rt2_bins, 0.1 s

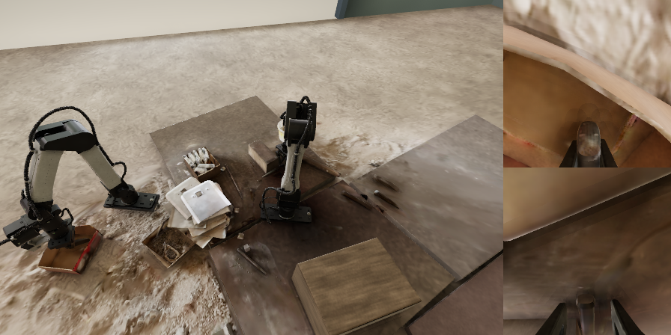R 264 -308 15, -11 12 -99, -75 -66 1, 38. L -203 472 -1, -6 8 -100, 87 49 -1, 15. Camera -529 -233 887, 65 6 -75, 10 -99 0

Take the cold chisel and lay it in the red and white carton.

0 128 126 128 128 128 128 152 127 126 127 128 129 128 255
